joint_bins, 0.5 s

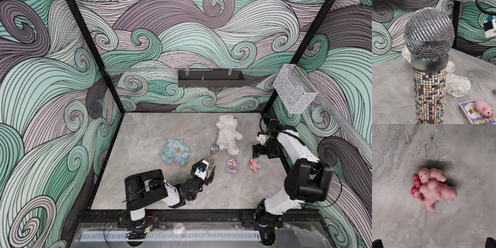R joints -11 93 74 -71 0 -10, 282 -356 119, 1 0 -100, -1 -100 0, 88. L joints -71 102 27 75 -37 0, 224 -47 149, 83 -56 -1, -56 -83 0, 67. Camera -120 74 881, 64 -1 -76, -1 -100 0

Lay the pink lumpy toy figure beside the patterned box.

128 128 128 128 128 128 232 128 128 128 127 128 128 177
